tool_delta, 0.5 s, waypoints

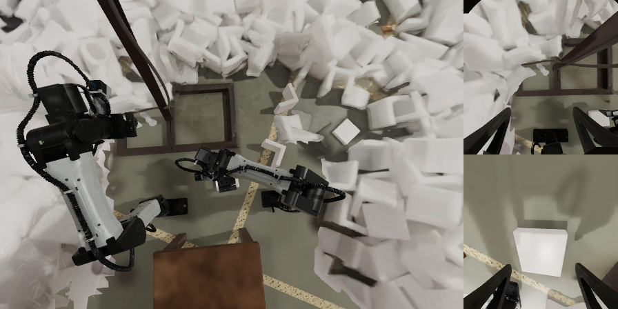R 4 825 54, 0 99 -14, -18 14 97, 93. L -318 580 199, -4 89 45, 100 2 6, 94. Camera 876, 4 98 18, 100 -4 0

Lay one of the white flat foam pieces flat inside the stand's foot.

R494496523497497501501 L500500500
